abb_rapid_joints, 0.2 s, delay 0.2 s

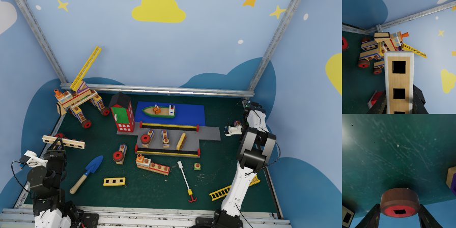R joints -20 131 107 -62 12 -97, 417 -499 35, -1 -23 -97, 97 -23 5, 51. L joints 20 21 7 16 8 -76, 258 376 216, 98 21 4, 2 -26 97, 31. Camera -115 -76 901, 62 -1 -78, 3 -100 3
T_ROB_R: MoveAbsJ [-19.6,130.7,107.0,-62.2,12.0,-97.2], vmax, fine, tool0;
T_ROB_R: g_MoveTo 50.7;
T_ROB_L: MoveAbsJ [19.8,21.0,6.8,16.4,8.2,-75.8], vmax, fine, tool0;
T_ROB_L: g_MoveTo 31.1;

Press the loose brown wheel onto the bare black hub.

T_ROB_R: MoveAbsJ [-15.2,120.6,99.0,-60.7,6.4,-70.3], vmax, fine, tool0;
T_ROB_R: g_MoveTo 10.2;
T_ROB_L: g_MoveTo 0.0;
